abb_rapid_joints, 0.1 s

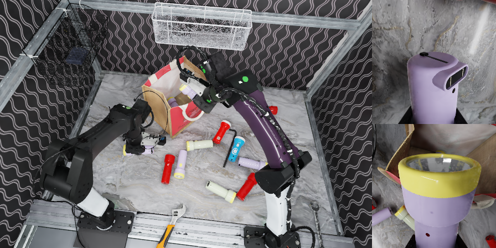R joints 39 121 143 -77 1 -24, 388 7 296, 44 35 -83, 84 -50 23, 36. L joints -16 92 65 -64 0 65, 264 232 91, -1 1 -100, -99 -16 1, 36. Camera -85 20 884, 53 4 -85, 11 -99 2
T_ROB_R: MoveAbsJ [39.1,120.9,142.6,-77.4,0.7,-24.0], vmax, fine, tool0;
T_ROB_R: g_MoveTo 36.0;
T_ROB_L: MoveAbsJ [-15.8,91.9,65.2,-63.6,-0.1,65.3], vmax, fine, tool0;
T_ROB_L: g_MoveTo 35.6;

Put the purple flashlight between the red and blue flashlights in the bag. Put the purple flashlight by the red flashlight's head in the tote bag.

T_ROB_R: MoveAbsJ [38.4,124.8,146.2,-68.8,0.6,-17.6], vmax, fine, tool0;
T_ROB_R: g_MoveTo 12.4;
T_ROB_L: g_MoveTo 12.3;
